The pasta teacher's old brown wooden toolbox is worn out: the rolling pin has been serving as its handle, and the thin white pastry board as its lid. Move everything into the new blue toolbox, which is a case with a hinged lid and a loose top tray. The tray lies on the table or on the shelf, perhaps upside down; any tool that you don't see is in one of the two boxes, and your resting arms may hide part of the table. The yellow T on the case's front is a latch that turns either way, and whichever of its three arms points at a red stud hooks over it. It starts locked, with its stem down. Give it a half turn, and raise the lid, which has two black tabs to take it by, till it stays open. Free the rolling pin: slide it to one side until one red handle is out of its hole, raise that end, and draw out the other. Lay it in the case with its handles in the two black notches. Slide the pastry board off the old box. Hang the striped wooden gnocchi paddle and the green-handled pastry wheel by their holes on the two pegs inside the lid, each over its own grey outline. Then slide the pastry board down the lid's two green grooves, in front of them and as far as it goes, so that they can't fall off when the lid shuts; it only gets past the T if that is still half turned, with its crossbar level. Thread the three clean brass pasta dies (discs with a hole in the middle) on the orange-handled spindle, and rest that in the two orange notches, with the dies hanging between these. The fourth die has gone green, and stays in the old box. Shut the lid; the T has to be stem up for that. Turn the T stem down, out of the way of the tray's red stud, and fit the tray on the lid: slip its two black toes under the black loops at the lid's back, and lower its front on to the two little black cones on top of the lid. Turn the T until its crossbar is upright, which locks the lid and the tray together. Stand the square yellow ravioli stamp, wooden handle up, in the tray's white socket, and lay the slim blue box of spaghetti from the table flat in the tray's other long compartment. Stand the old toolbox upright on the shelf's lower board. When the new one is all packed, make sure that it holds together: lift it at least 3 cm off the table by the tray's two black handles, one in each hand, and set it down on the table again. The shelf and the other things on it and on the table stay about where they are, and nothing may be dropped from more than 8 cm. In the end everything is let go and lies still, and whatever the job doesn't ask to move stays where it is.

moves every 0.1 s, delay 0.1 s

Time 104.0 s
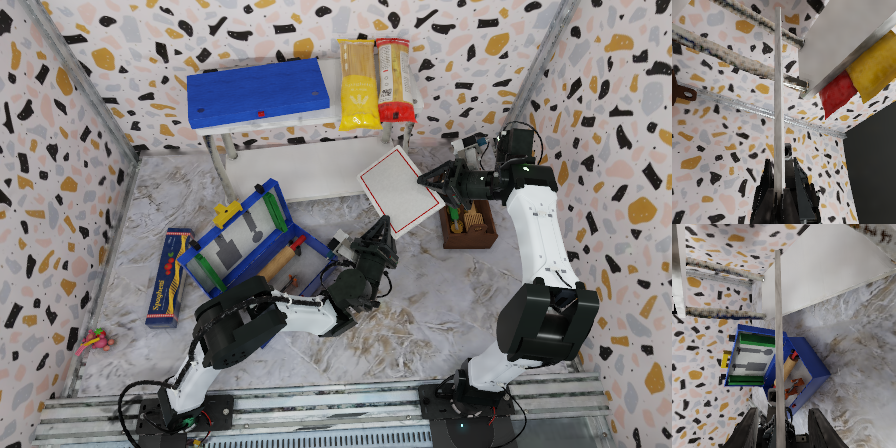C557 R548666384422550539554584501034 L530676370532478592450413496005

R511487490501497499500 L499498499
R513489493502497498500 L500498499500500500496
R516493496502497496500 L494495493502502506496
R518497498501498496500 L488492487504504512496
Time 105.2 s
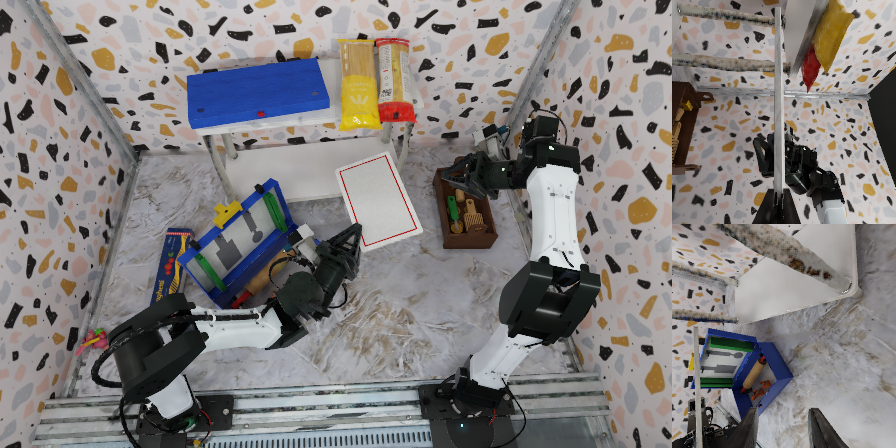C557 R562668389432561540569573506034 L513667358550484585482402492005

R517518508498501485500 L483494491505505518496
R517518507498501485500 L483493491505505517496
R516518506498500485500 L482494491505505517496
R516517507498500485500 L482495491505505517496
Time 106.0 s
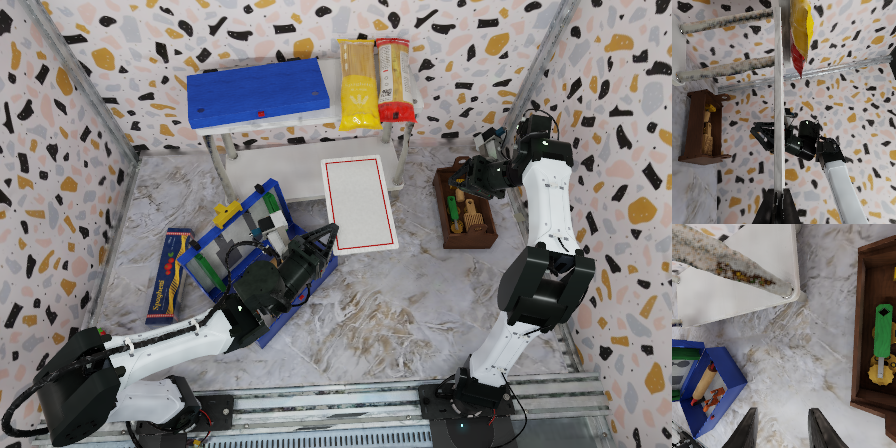C557 R570681395450578538585553502034 L501659353562493578509402484005

R514517507498499485500 L481498491505508521496
R515518508498500485500 L479496491505509522496
R515518508497500485500 L476489491507510522496
R515517507497500485500 L475480491508512521496
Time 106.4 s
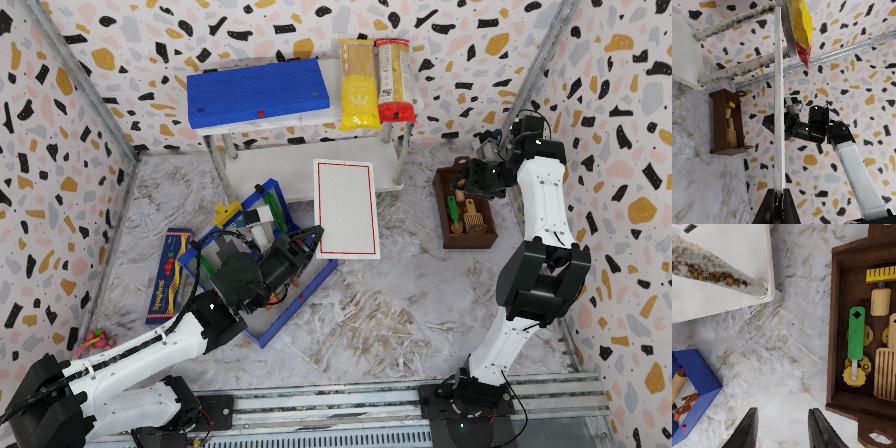C557 R574686397460584537591542501034 L493659351568504573526405481005

R515517507497499486500 L474473493510512520496
R516517507497499486500 L474472493510512519496
R516516507497499485500 L476476493510512519496
R516516507497499485500 L477480494510512519496
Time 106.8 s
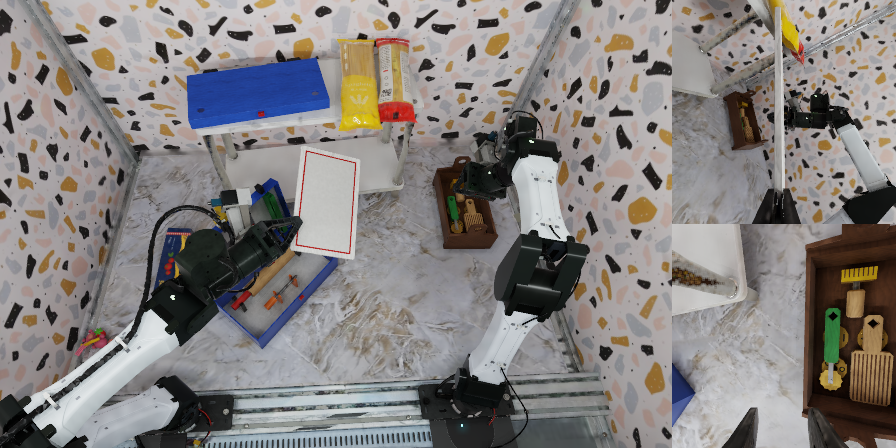C557 R578693399470589534595532500034 L483650351572510568539413472005

R516515507497499485500 L476479495510513519496
R517515507497499485500 L475477497511513519496
R518515507497499486500 L475475499512512518496
R517514507497499486500 L477478501511512518496
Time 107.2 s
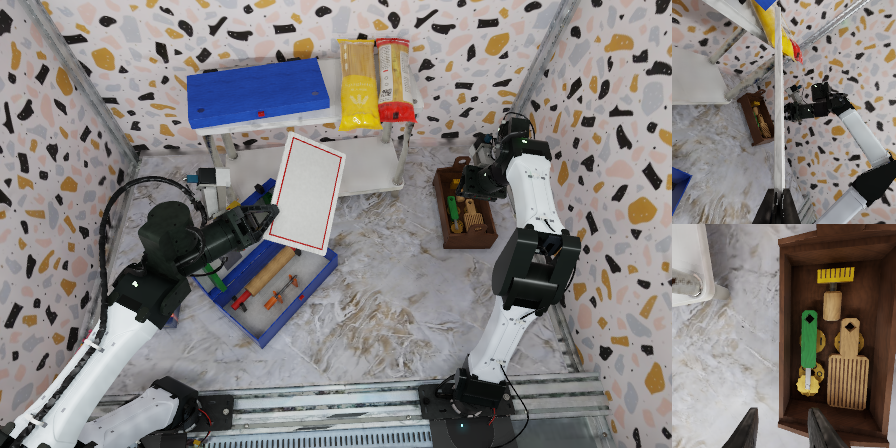C557 R581698400479593531598522500034 L474643353575517565549421463005

R516514506497499486500 L478483503510512518496
R515513506497499487500 L477484505510512518496
R514511505497499488500 L476483508511511518496
R513510505497499490500 L475481511512511517496
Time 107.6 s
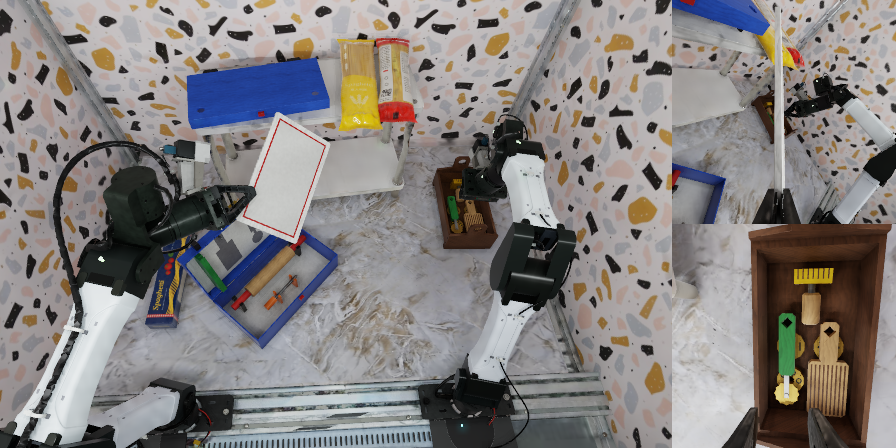C557 R585703402489595529599511500034 L465636357576524561558433454005

R511507504497499491500 L480484508511510515496
R508504504498499493500 L483487507510509513496
R506502503498499494500 L486490505508508511496
R505502502499499495500 L487490506507507510496
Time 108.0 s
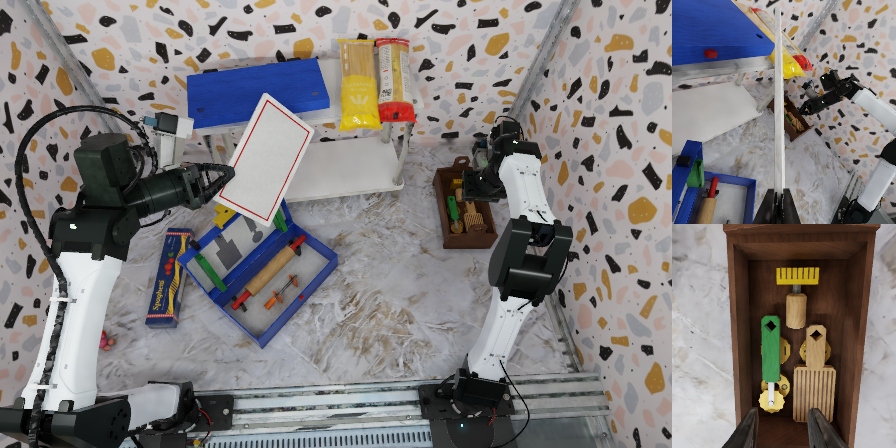C557 R588706403495596527600505500034 L456630363575529559564447444005

R504502501499500495500 L489491506507505508496
R503501501498500496500 L493494503506505507496
R502503500498499496500 L494495501505504505496
R502504499497499496500 L495494502504503504496
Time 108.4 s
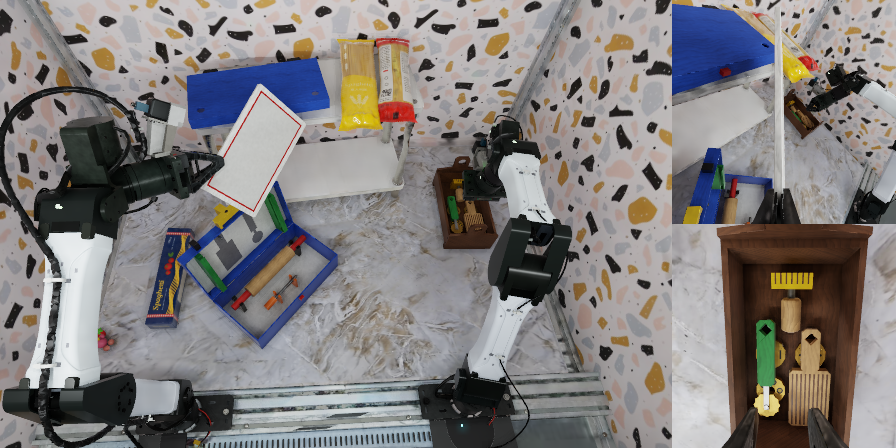C557 R589706404497596528600503500034 L452628366575531559566454441005

R503503499498499496500 L495493502504503503496
R503503499498500496500 L495493503504502503496
R503504499498500497500 L495493503504502503496
R503505499497500497500 L495493503504502503496
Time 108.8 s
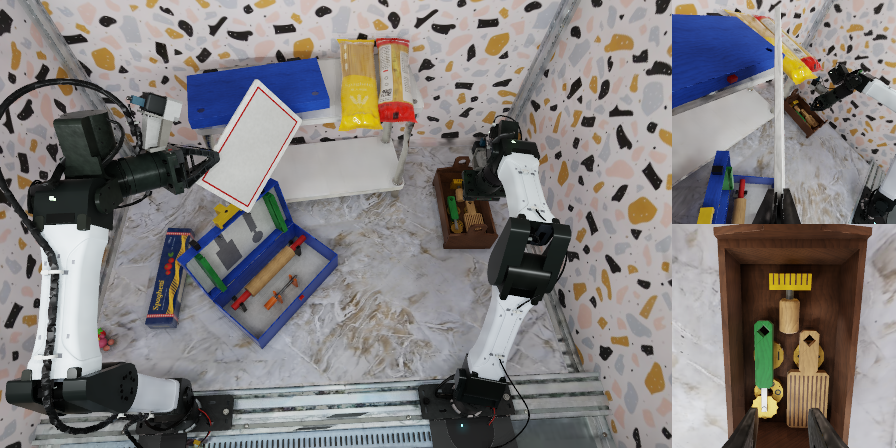C557 R589706405498596528600502500034 L450627368574532559567457439005

R502505498497499497500 L497495501503502502496
R502504498497499497500 L499496499503502501496
R501502498497499497500 L501497498502502501496
R501501498498500497500 L501497498502502501496
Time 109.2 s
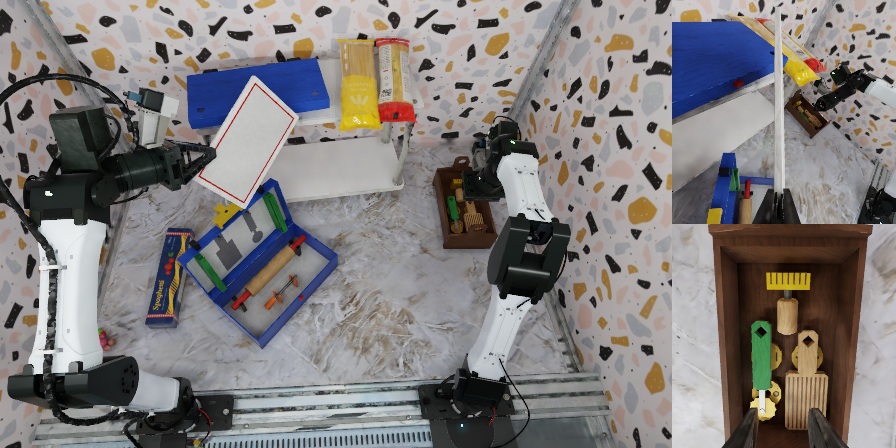C557 R589707405499596527600501500034 L449626369574532559567459439005

R501501498498500498500 L501497498
L501497498
L501497498
L500498499
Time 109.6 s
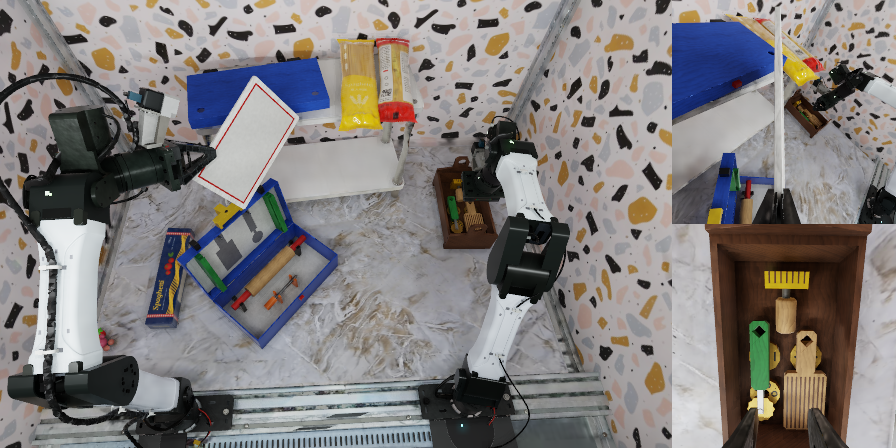C557 R590708405500597526600500500034 L449626369574532559567460438005

hold
hold
hold
hold
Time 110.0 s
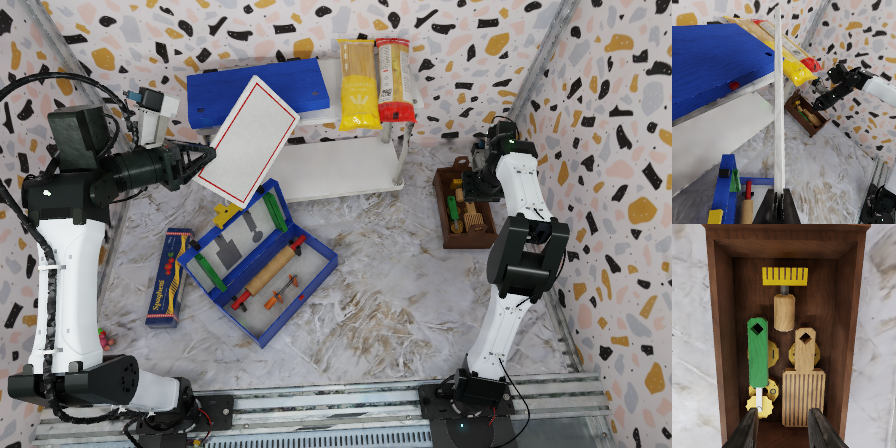C557 R590708404501597525600499500034 L449625369574532558567461437005

hold
R507506508504499497500
R514513515508499494500
R517523515508500493500
R519529510506500493500
R515519508505501495500
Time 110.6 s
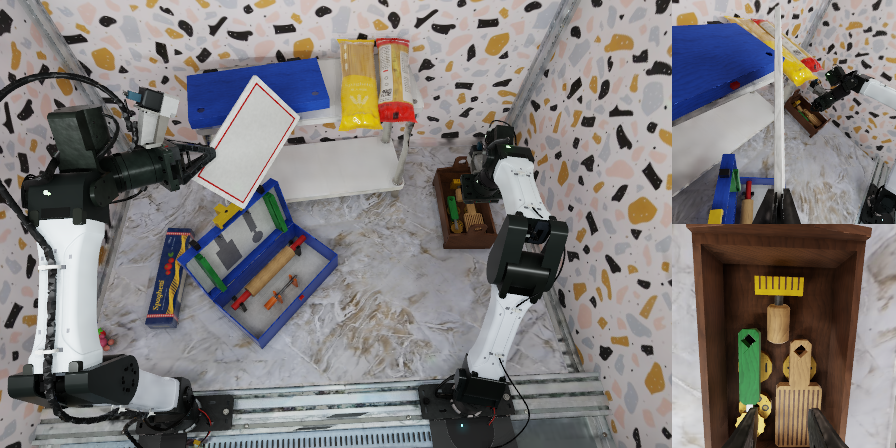C557 R591714406504596529600495502034 L449625369574532558567461437005

R513516508504501496500
R511517506503502498500
R510516502
R508519500
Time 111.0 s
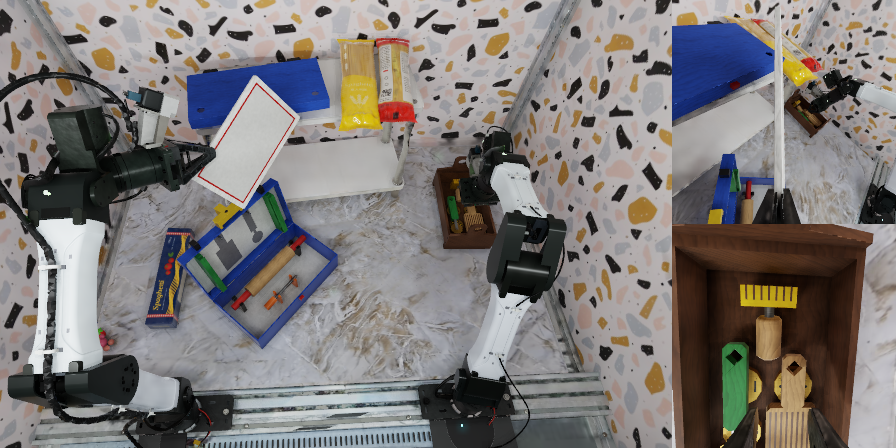C557 R593717409506595532600492502034 L449625369574532558567461437005

R508518501500502500500
R507515501
R506515500
R506514499499501500500
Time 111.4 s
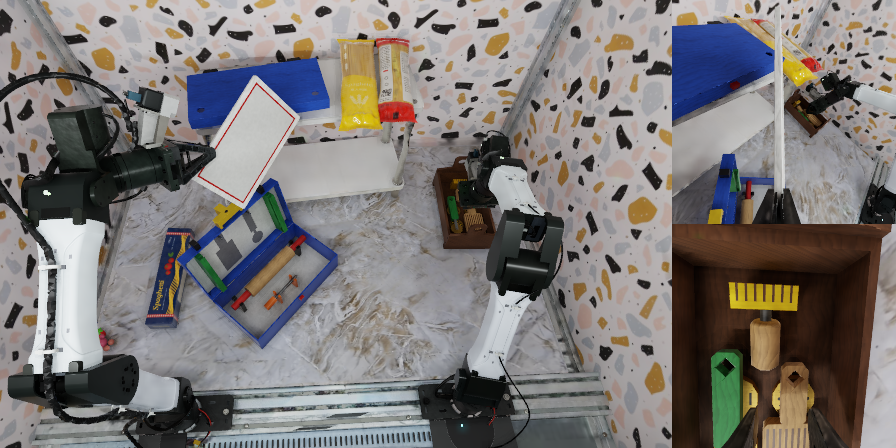C557 R593721409507595532600492502034 L449625369574532558567461437005

R505513499
R505514499
R505514499
R505513499
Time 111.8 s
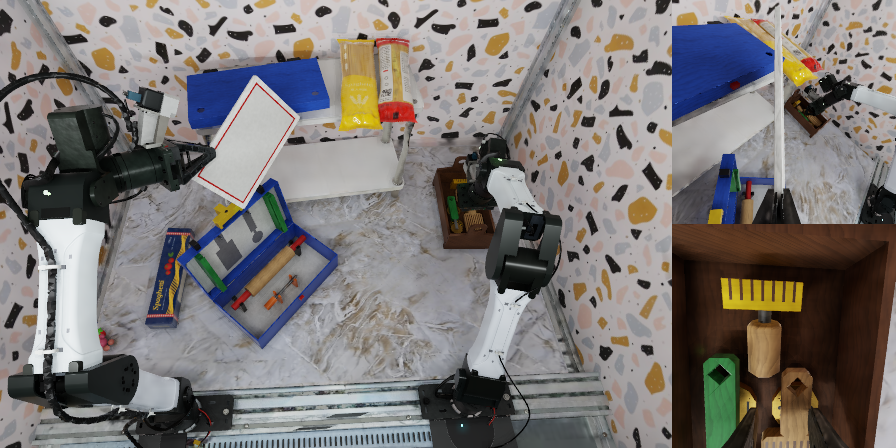C557 R593723410506595531600492502034 L449625369574532558567461437005

R504511498
R505509498
R504508497
R504508497
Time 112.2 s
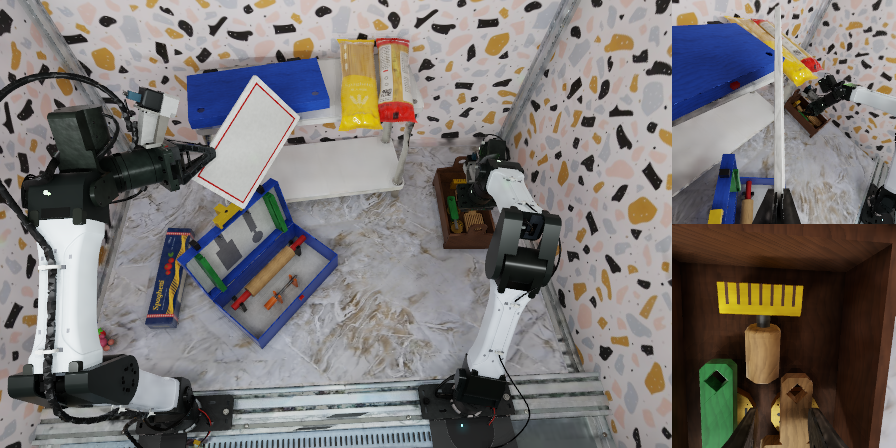C557 R593724410507595532600492502034 L449625369574532558567461437005

R504508497
R504508497
R504508497
R503508496
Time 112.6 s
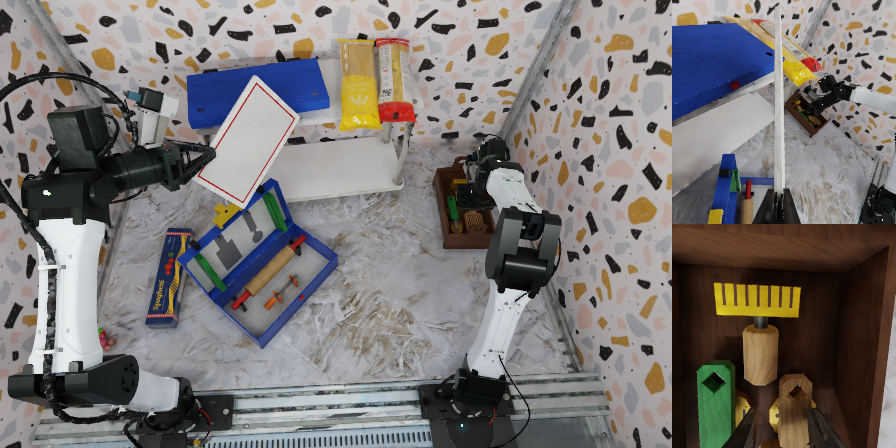C557 R594724410507595532600492502034 L449625369574532558567461437005

R502502494497501501500
R500496491496501501500
R500489491497501501500
R499483492
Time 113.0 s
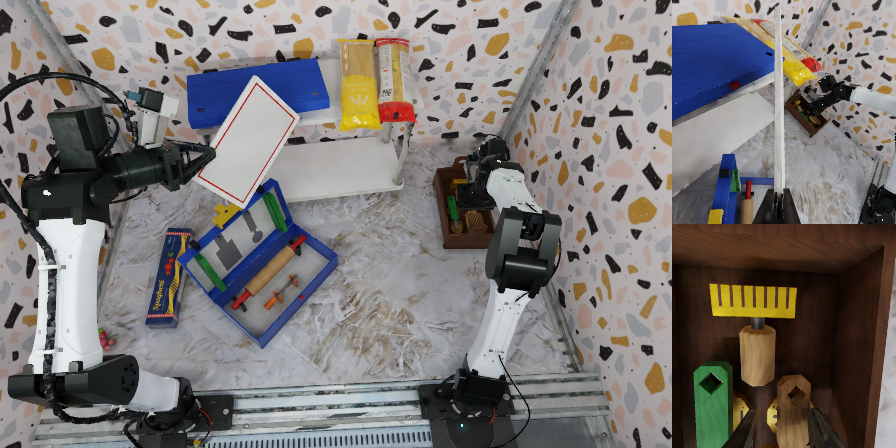C557 R594724410508595531600491502034 L449625369574532558567461437005

R500479494
R501477494
R501479495
R501480496503501500500
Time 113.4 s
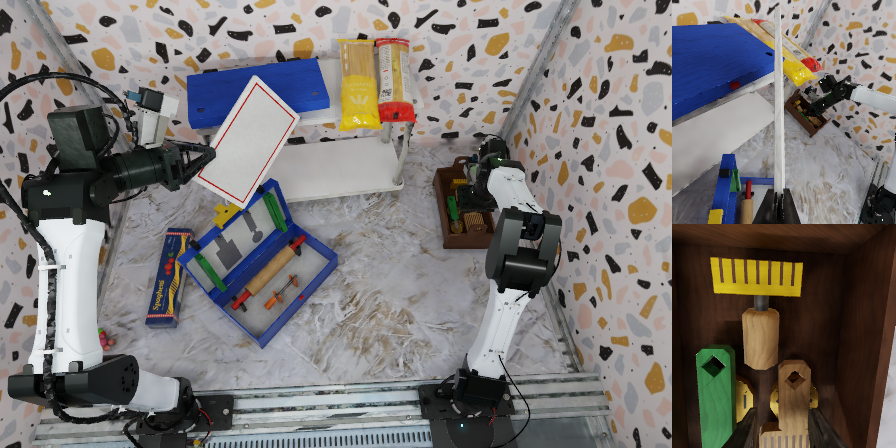C557 R593724408507596527600492502034 L449625369574532558567461437005

R502479498504501500500
R502479498504501500500
R502479498504501500500
R502479498504501500500
R502481499504501499500
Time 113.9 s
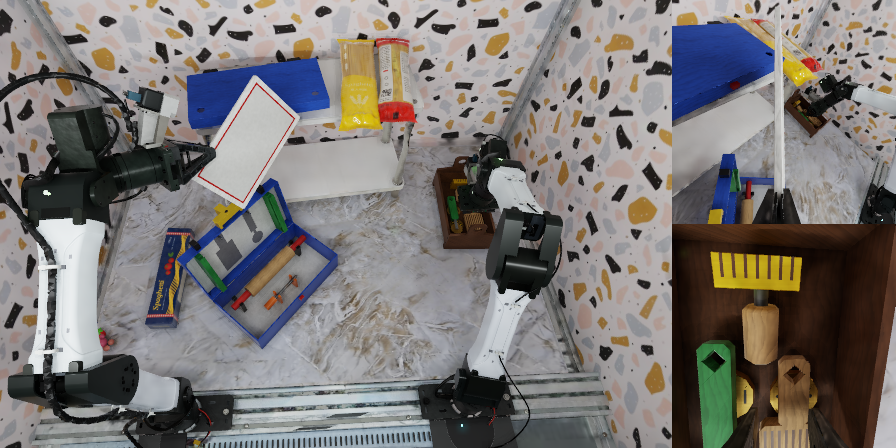C557 R594722407507596528600492502034 L449625369574532558567461437005

R501489499
hold
R499505499
R499505500
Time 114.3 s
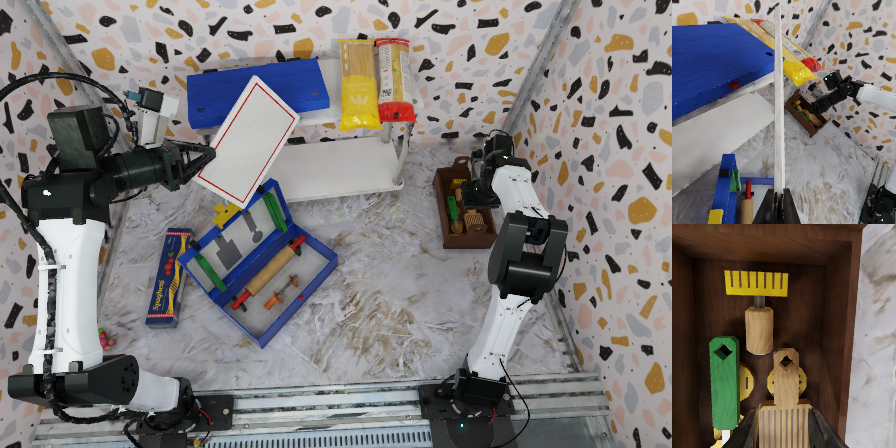C557 R594718407508595531600491501034 L449625369574532558567461437005

R500504500
R499504500
R500504500
R500503501
R500502501
R499502501
R499502501
R500502501
R500502501
R500502501
R499502501
R500502501
R500502501
R501502501
hold
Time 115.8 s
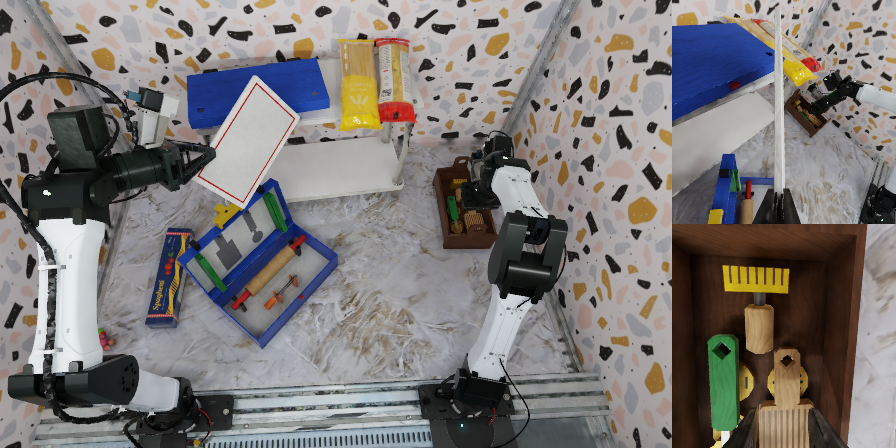C557 R594718407508595530600492501034 L449625369574532558567461437005

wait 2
R500498501
R500498501
R503504504501500502500
R505508506
R505510507501500503500
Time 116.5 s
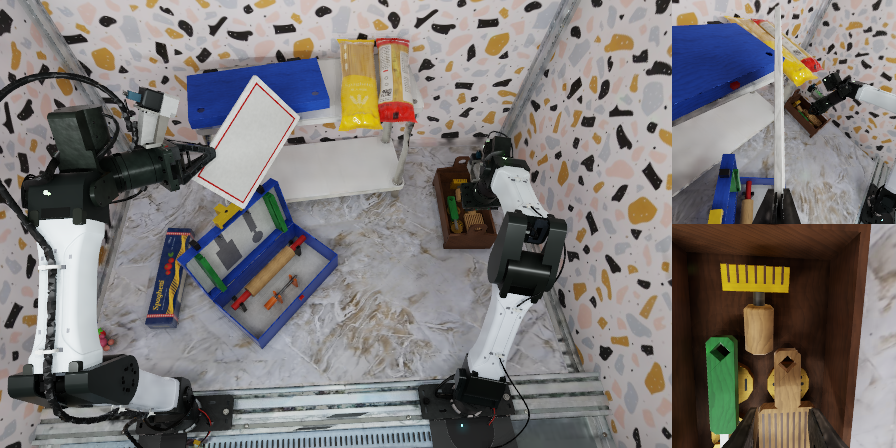C557 R594720407508595530600492501034 L449625369574532558567461437005

R504509506
R502506506502499502500
R501504507
R500503505
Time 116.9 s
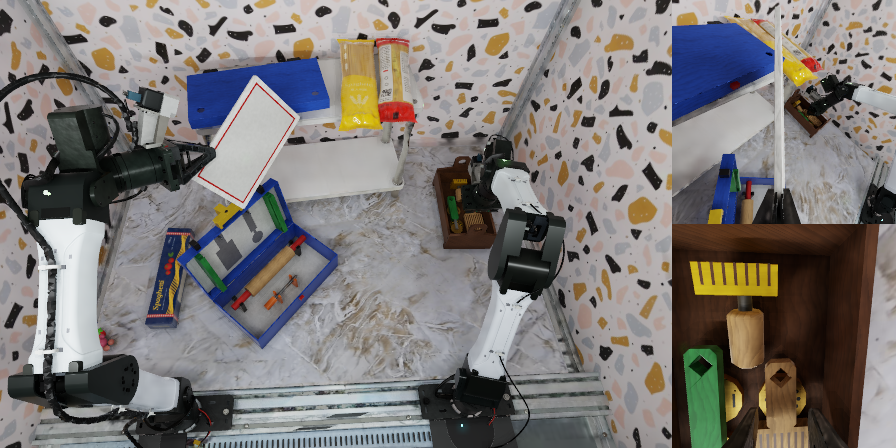C557 R596723408507595529600493500034 L449625369574532558567461437005

R499506504
R499507502500499502500
R498509502
R498508501
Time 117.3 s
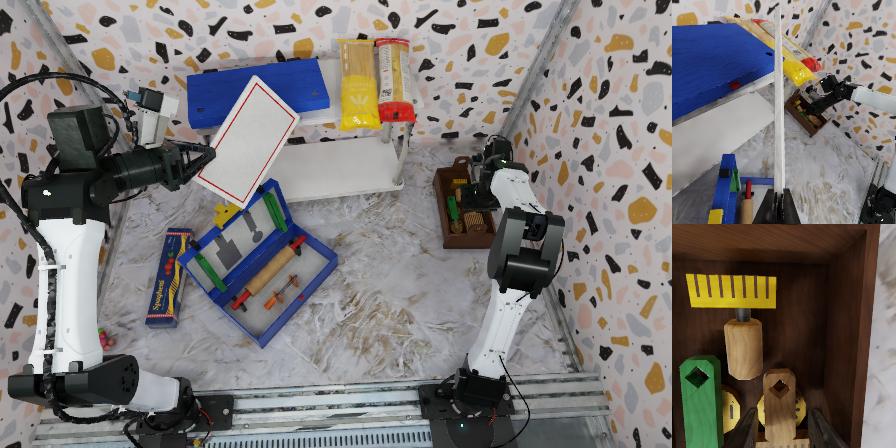C557 R596725409507595530600493500034 L449625369574532558567461437005

R498505500
R498502500
R498501500
R498502499
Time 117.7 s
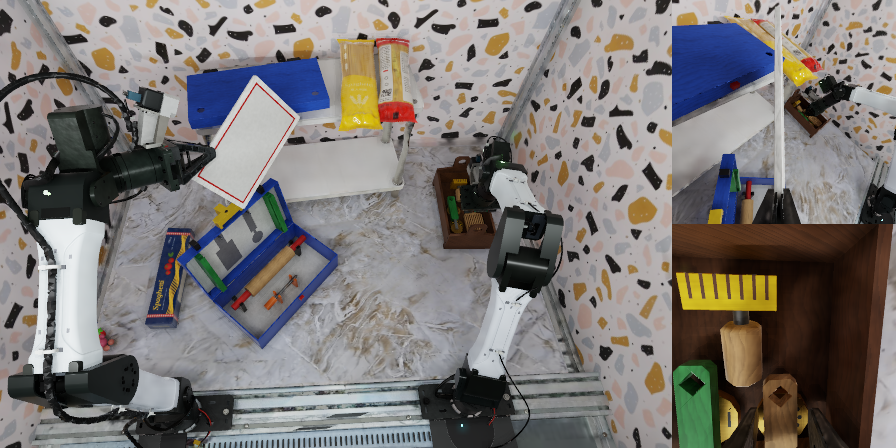C557 R596726410507595530600493500034 L449625369574532558567461437005

R498502499
R499502499
R499502499
R500501498
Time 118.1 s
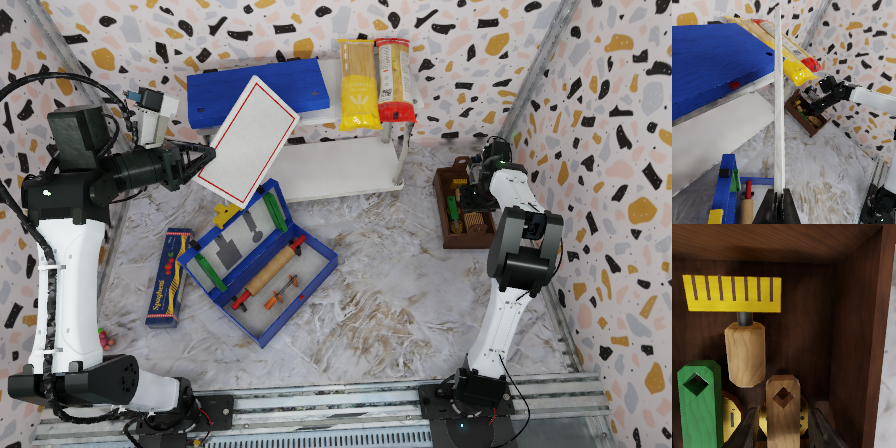C557 R595726410505595531600494501034 L449625369574532558567461437005

R501501498
R500502498
R500502498
R500502499
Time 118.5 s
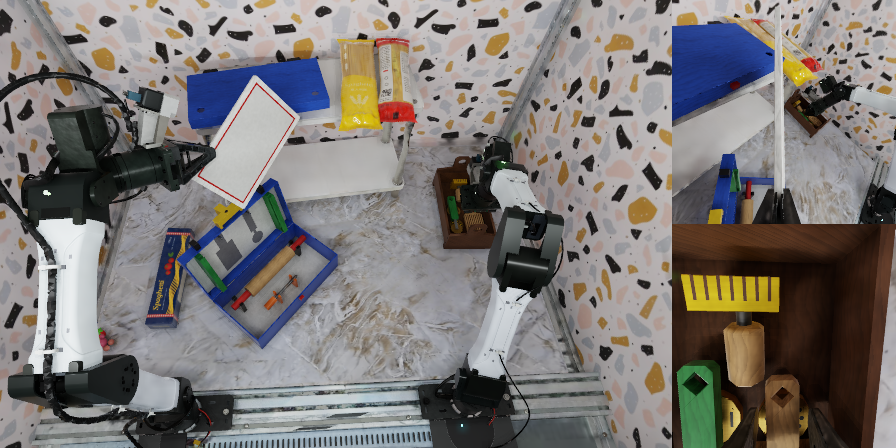C557 R595726410505595531600495500034 L449625369574532558567461437005

hold
hold
R499501499499499500465
R498501500499499500465
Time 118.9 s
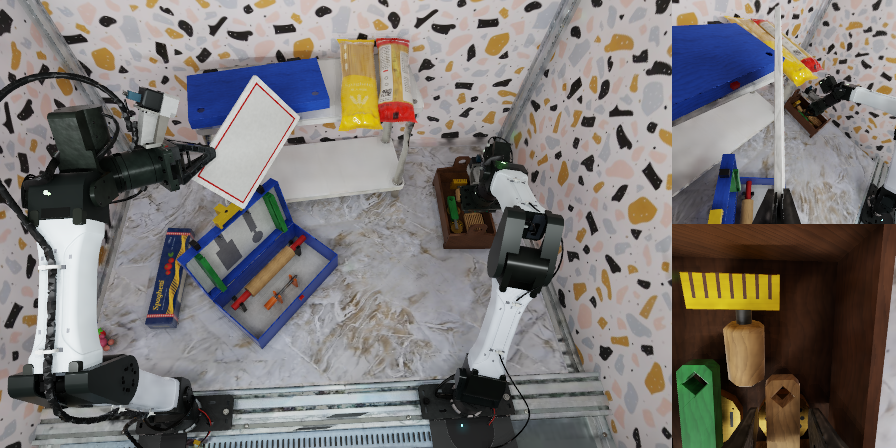C557 R595726410504595531600495501027 L449625369574532558567461437005

R499501498499499499480
R500501497498500499480
R499496496497500499480
R499490495497500500490
R499483493496500500490
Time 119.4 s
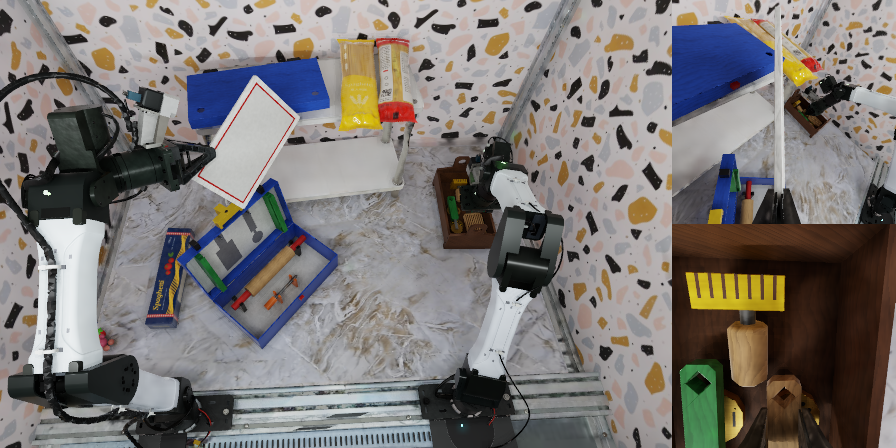C557 R595726409504595530600496501021 L449625369574532558567461437005

R499477495
R499465500500500499490
R499457502502500499490
R492448513510499499490
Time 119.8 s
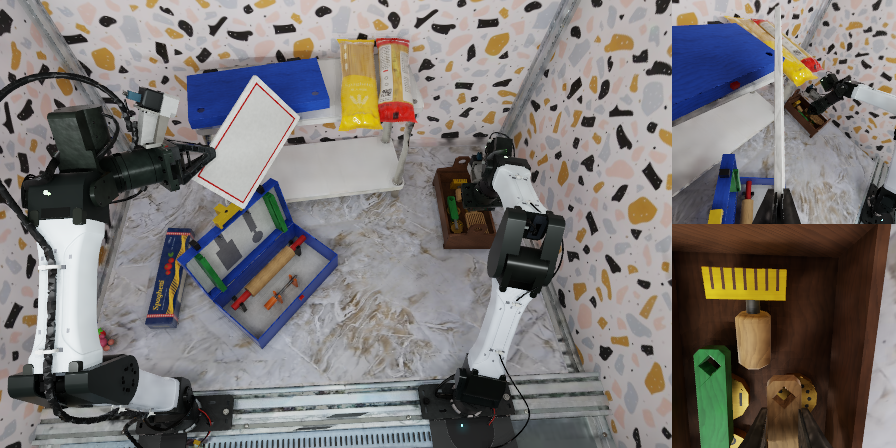C557 R595722408503596527600496501020 L449625369574532558567461437005

R484442523517498499490
R471439524523496501490
R459430528530494502490
R466440522526495502490
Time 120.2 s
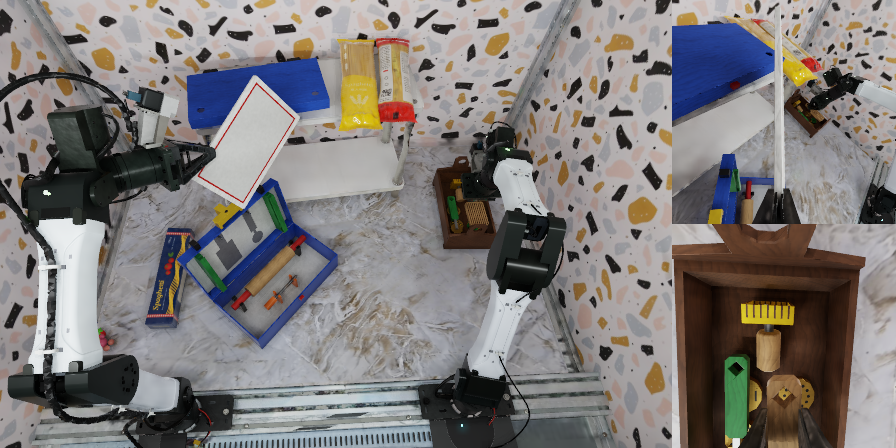C557 R590711413502592539600496505020 L449625369574532558567461437005

R465444517526495504490
R464448514527495505490
R458452506528494506490
R453446505531492507490
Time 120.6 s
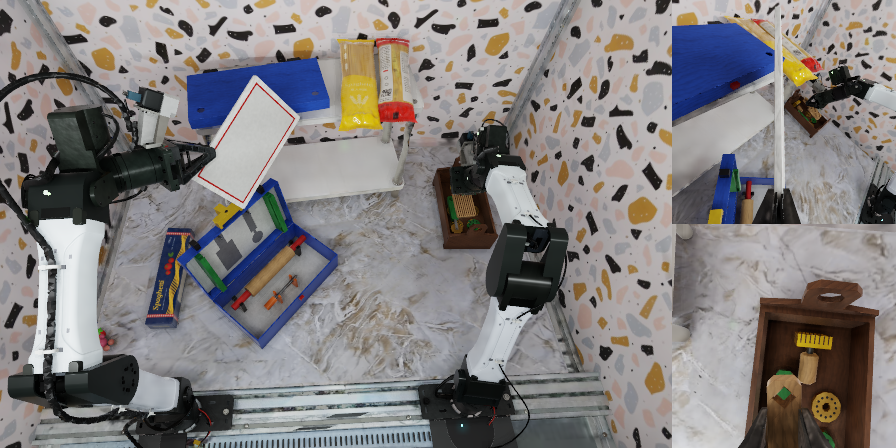C557 R579704413495584554599499511020 L449625369574532558567461437005

R461447508529494506490
R464448505529494507490
R464451501529494507490
R465456497525494507490
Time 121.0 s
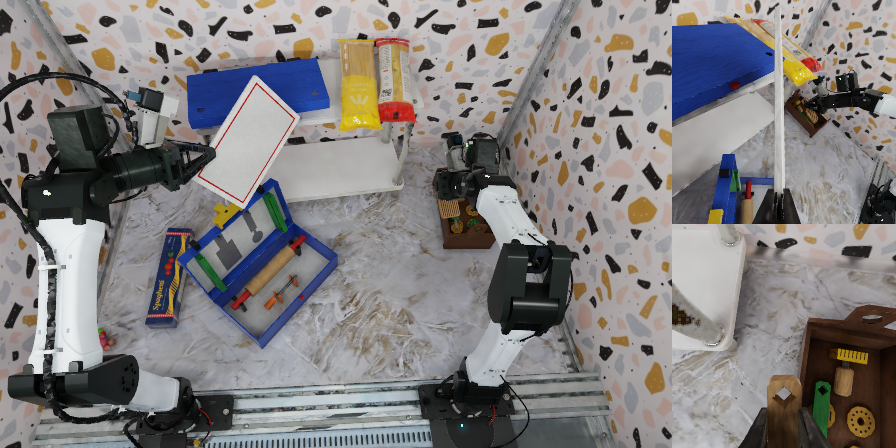C557 R569699411487573567598502517020 L449625369574532558567461437005

R462455495526493507490
R460453494527493508490
R460457489526493509490
R459456487526492510490
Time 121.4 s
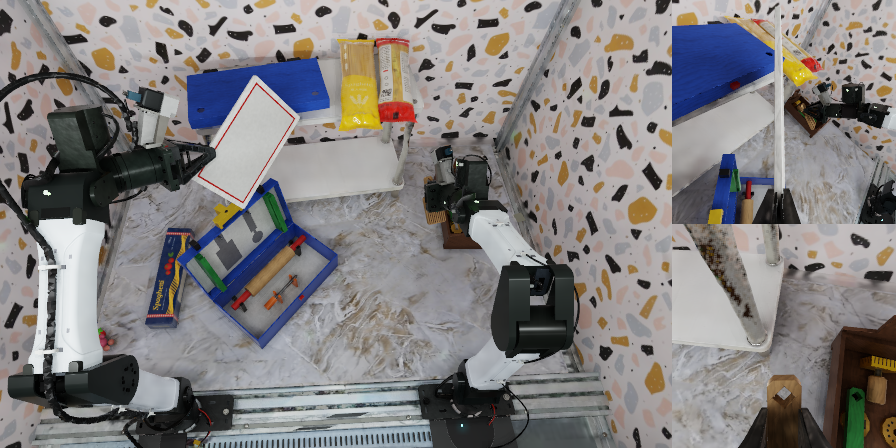C557 R559696405478562575597504525020 L449625369574532558567461437005

R459455486526492510490
R458455483526492511490
R468457490522495509490
R469456490523496510490
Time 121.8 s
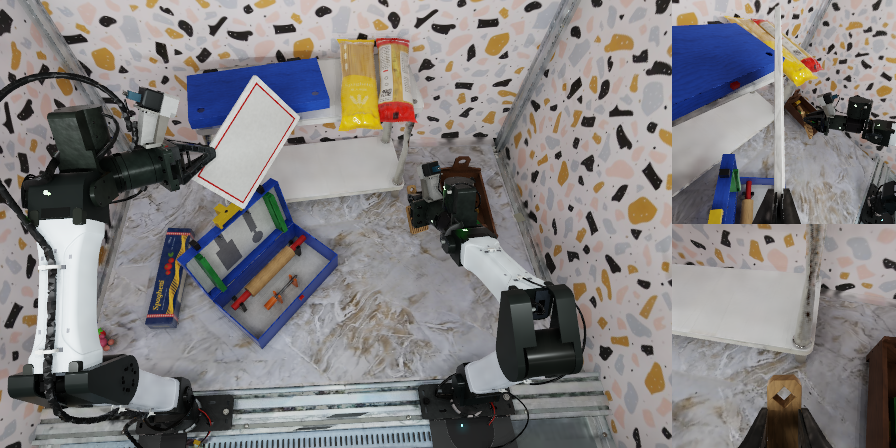C557 R546694396466548581593507535020 L449625369574532558567461437005

R469455488524497511490
R465458482524497512490
R464459480523497512490
R465458481522498513490
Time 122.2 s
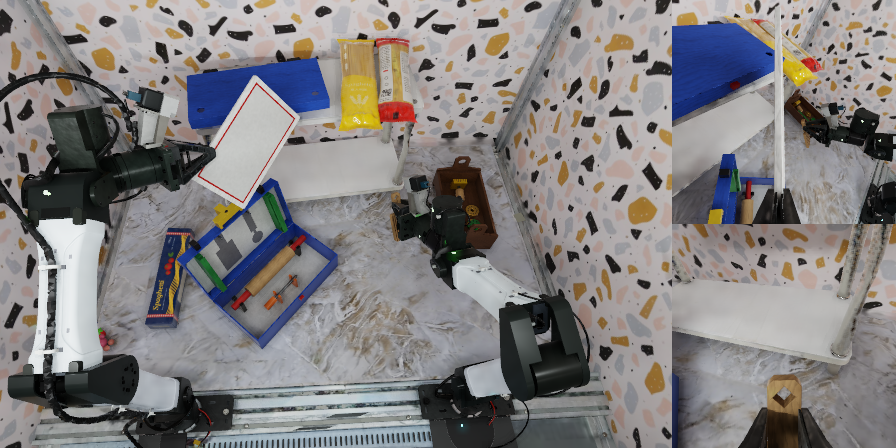C557 R536693390458537583590510542020 L449625369574532558567461437005

R466460480521498513490
R478461487518500511490
R478464488517500511490
R475466486516500511490
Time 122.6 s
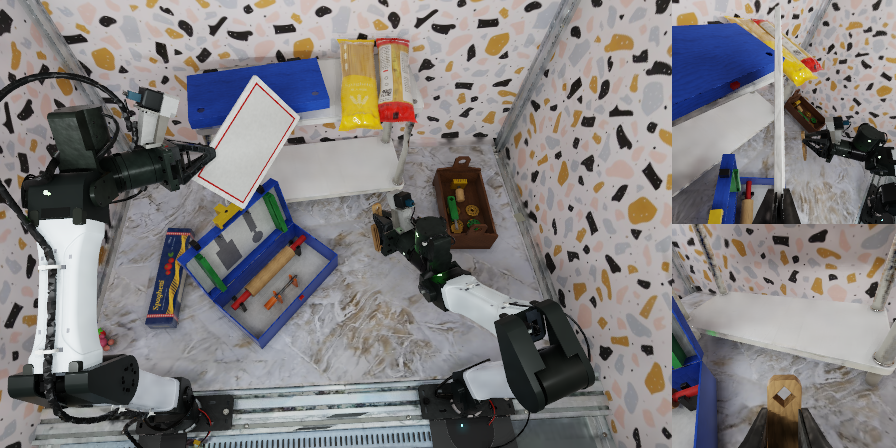C557 R525691382450525583587511549020 L449625369574532558567461437005

R468471480515498511490
R474473485512499510490
R476475488512500510490
R474478488511500509490
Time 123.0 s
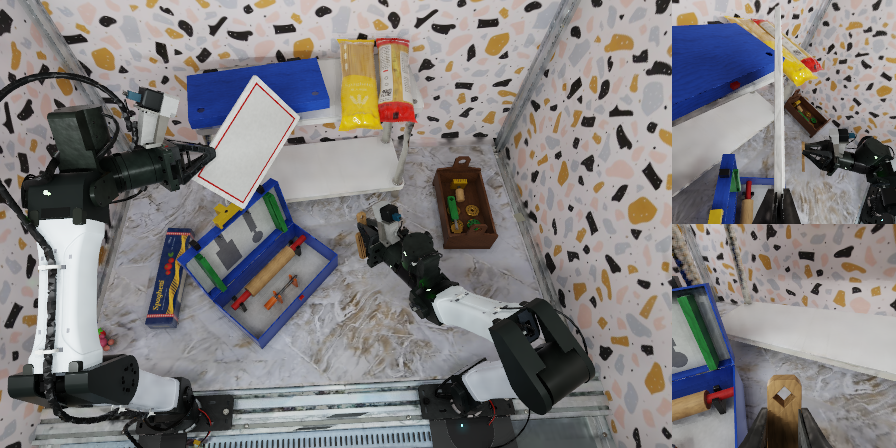C557 R516690376444518581583512554020 L449625369574532558567461437005

R466483483510498509490
R474482486509499509490
R475479489509500509490
R473477489510501510490
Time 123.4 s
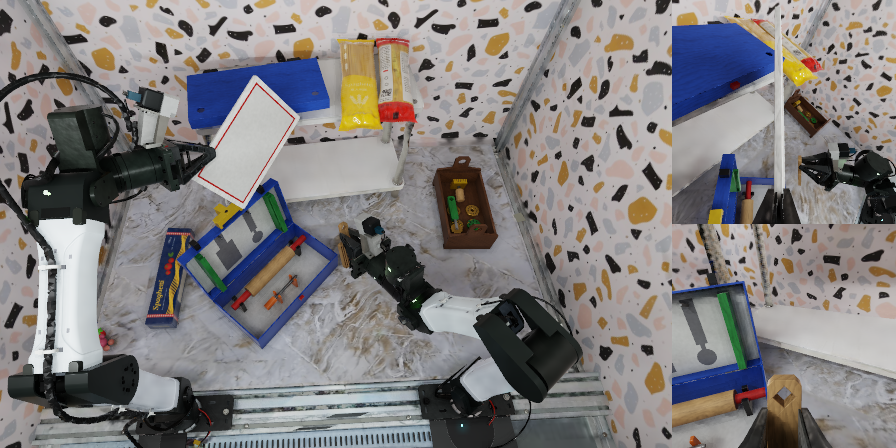C557 R505692370439514578580511560020 L449625369574532558567461437005

R464478486510499510490
R473477490509500510490
R474472494510501510490
R469466495511501511490
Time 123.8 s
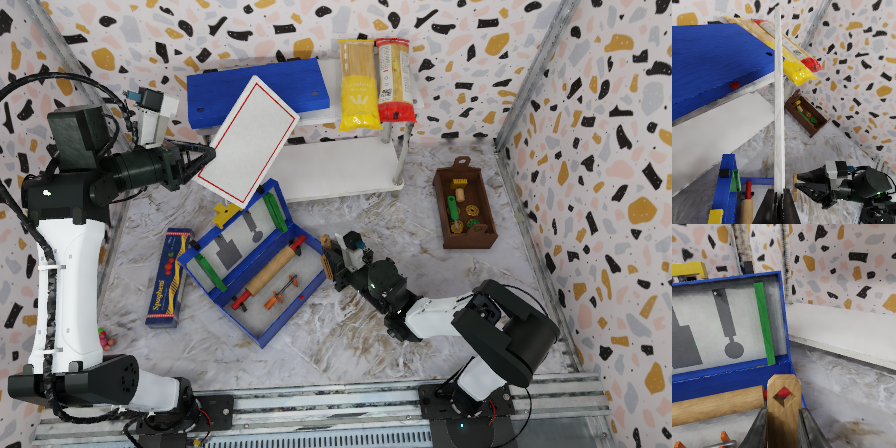C557 R495695363435511576576510564020 L449625369574532558567461437005

R460467493511499510490
R468470493510499509490
R471471496510500508490
R468471496510500508490
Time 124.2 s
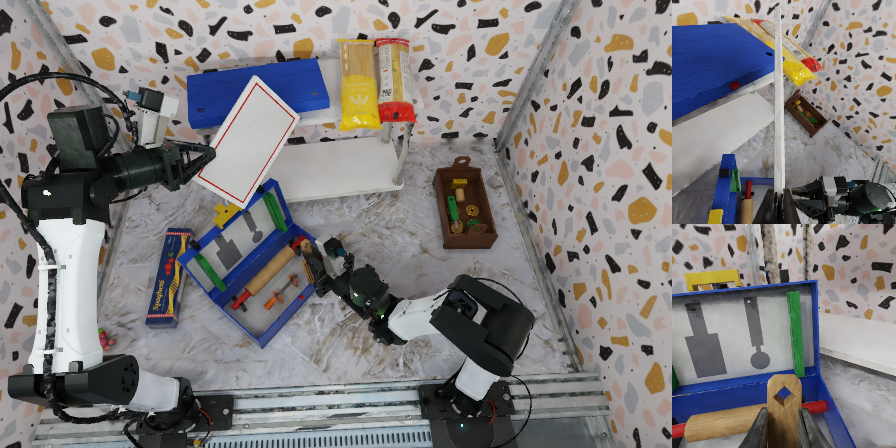C557 R484694360432506573573509567020 L449625369574532558567461437005

R458473493510498507490
R467473494509498507490
R469473496508499507490
R467473498508499506490
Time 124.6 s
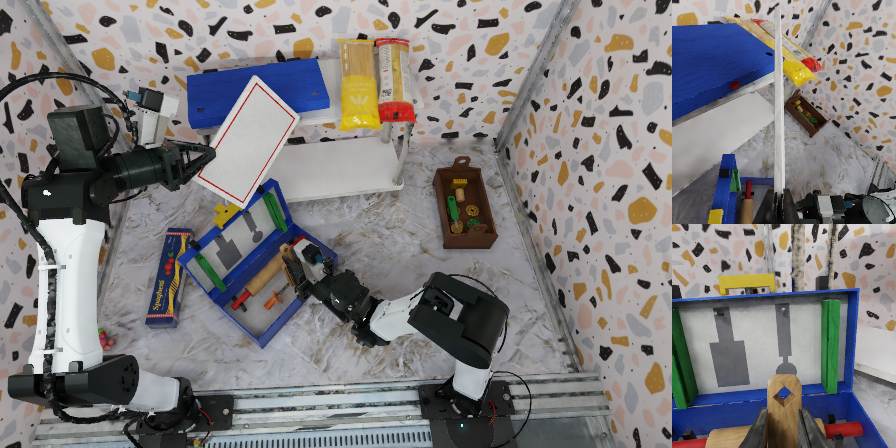C557 R472693357428503570570506572020 L449625369574532558567461437005

R458473497509498506490
R466476495508498505490
R467478496507498505490
R466478498507498504490
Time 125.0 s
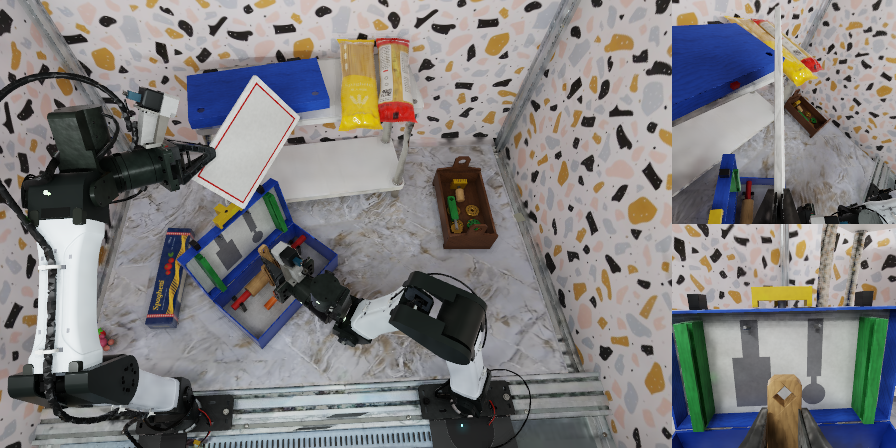C557 R461692355425499566566502575020 L449625369574532558567461437005

R465477498507498504490
R466480499506498504490
R472483500505499504490
R479485502504500504490
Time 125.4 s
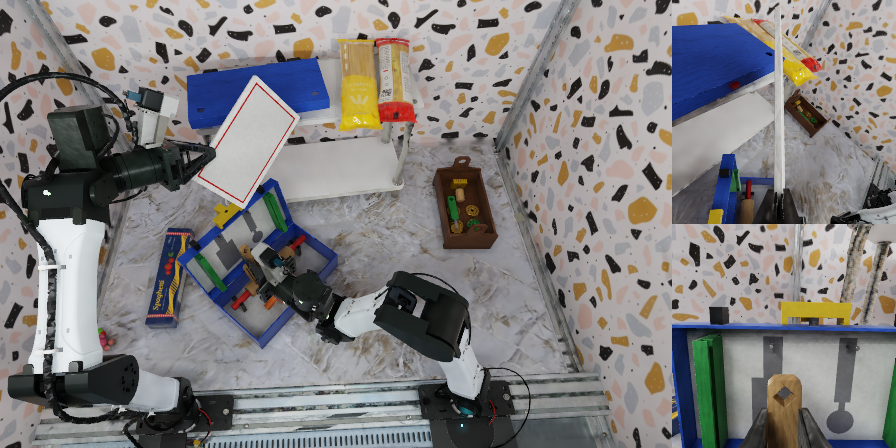C557 R451689355423495564564500577020 L449625369574532558567461437005

R483487504503500504490
R486487505502500504490
R486487506502500505490
R489486505502500505490
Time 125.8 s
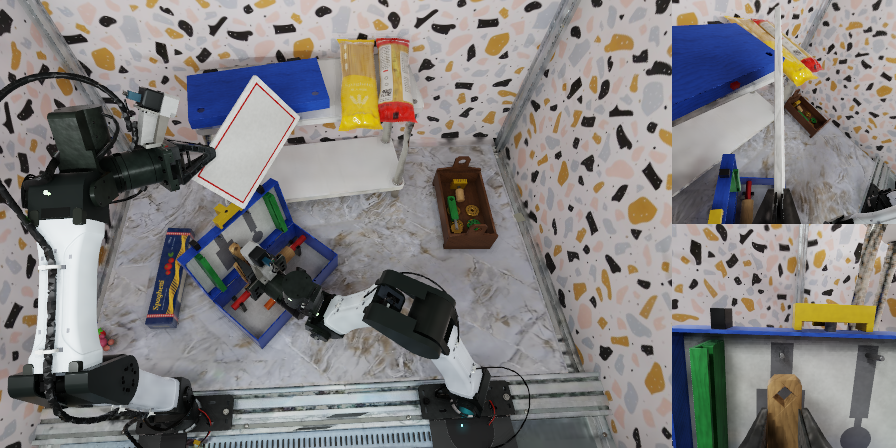C557 R446690356423495563564499577020 L449625369574532558567461437005

R491487504502501505490
R491486504502501505490
R491486505502501505490
R491486506502501505490
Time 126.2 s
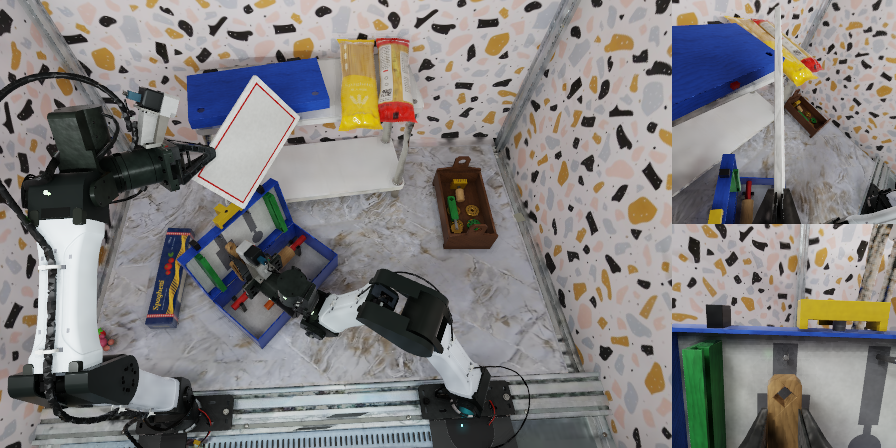C557 R444692357423494563564499577020 L449625369574532558567461437005

R492486505502501505490
R495485504502501504490
R497484502502501504490
R498483502502501505490
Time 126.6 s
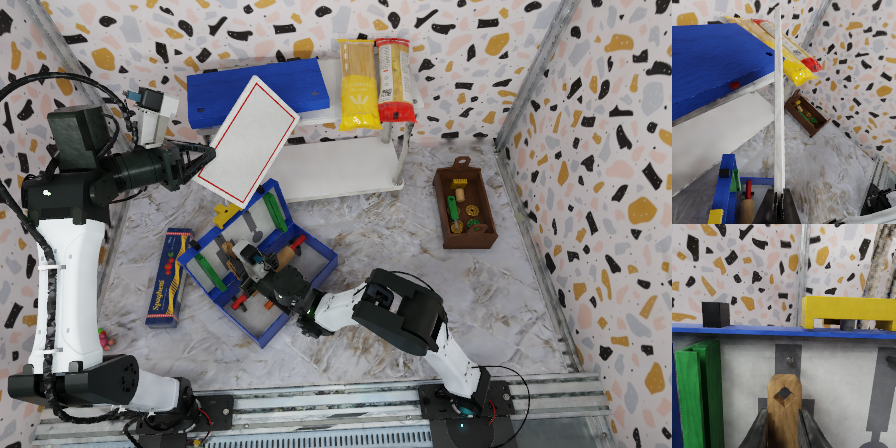C557 R442692358423495563564499577020 L449625369574532558567461437005

R498482502502501505490
R498482502502501505490
R499484501502500505490
R500488500501500504490
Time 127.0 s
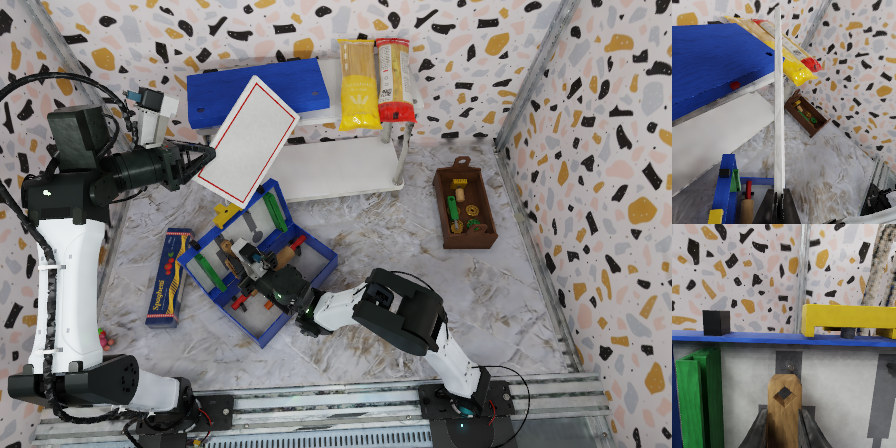C557 R441690358423493563564499577020 L449625369574532558567461437005

R500491500
R500492500
R500493500
R501495500
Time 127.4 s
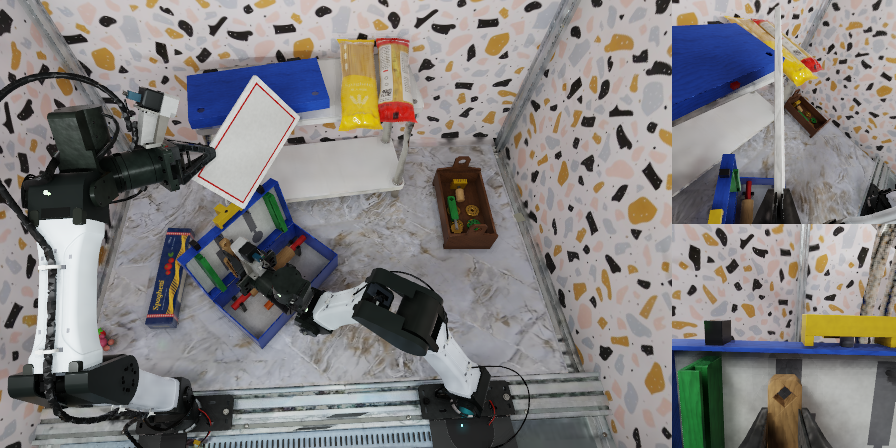C557 R441689358423491563564499577020 L449625369574532558567461437005

R501497500
R501498500
hold
hold
